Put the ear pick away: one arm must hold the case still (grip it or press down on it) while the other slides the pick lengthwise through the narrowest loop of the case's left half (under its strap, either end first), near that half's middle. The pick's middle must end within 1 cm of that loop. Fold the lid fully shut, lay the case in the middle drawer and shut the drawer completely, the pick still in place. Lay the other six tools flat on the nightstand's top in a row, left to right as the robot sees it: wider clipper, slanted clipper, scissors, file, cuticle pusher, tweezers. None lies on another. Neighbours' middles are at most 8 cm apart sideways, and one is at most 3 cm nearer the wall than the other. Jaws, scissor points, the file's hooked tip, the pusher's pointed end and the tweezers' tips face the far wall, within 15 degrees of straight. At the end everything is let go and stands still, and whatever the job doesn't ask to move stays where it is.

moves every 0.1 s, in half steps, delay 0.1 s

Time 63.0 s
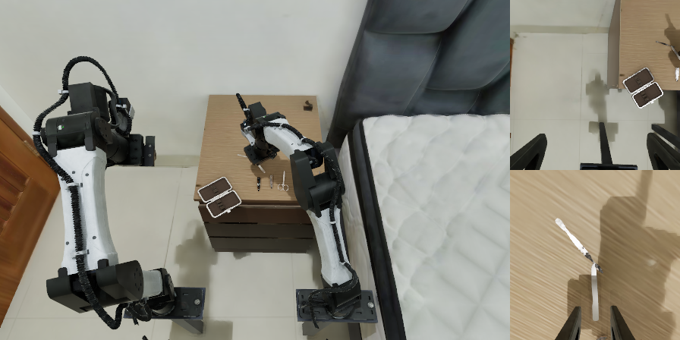C556 R505715402491598520587498549027 L430648358499587549600501501094

R491482507498490507500
R490478507498492509500
R491474505500494508500
R490470503500496508500
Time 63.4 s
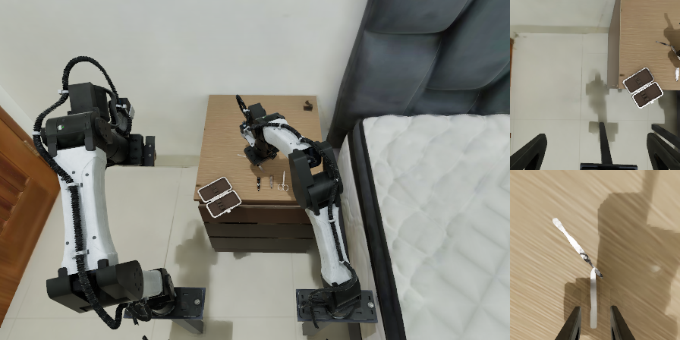C556 R505717402491598519586498551027 L430648358499587549600501501094

R492470500500496508500
R492470500500496508500
R492472502500496508500
R494476502502498506500
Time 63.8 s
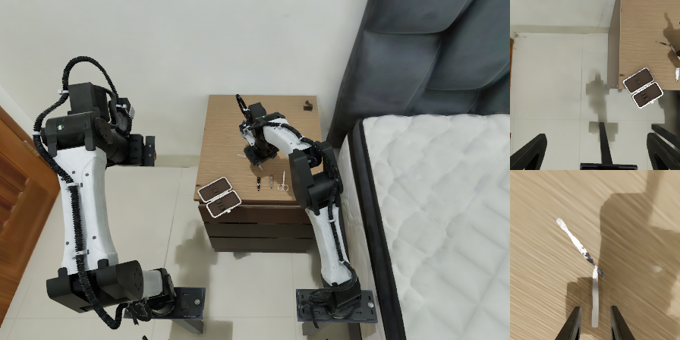C556 R505716402490598518585499552027 L430648358499587549600501501094

R496480501
R498486499
R498486501
R499486502
